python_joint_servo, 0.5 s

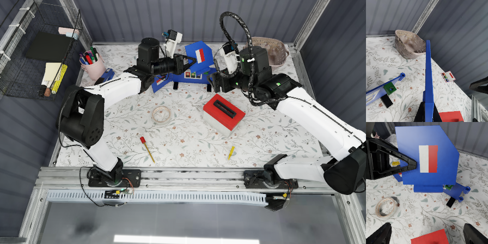R joints 35 68 63 -28 0 7, 308 -91 262, 68 49 -55, 52 -85 -11, 80. L joints -26 95 64 16 39 -27, 388 0 246, 41 -89 -21, -68 -45 57, 4. Camera -196 23 840, 47 2 -88, 1 -100 -1
right.servo_j([0.607, 1.192, 1.101, -0.496, -0.004, 0.115])
right.gripper.move(0.080)
left.servo_j([-0.452, 1.655, 1.114, 0.277, 0.673, -0.469])
left.gripper.move(0.004)

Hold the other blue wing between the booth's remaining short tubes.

right.servo_j([0.598, 1.235, 1.114, -0.448, -0.052, 0.242])
left.servo_j([-0.321, 1.620, 1.002, 0.442, 0.663, 0.595])
left.gripper.move(0.000)
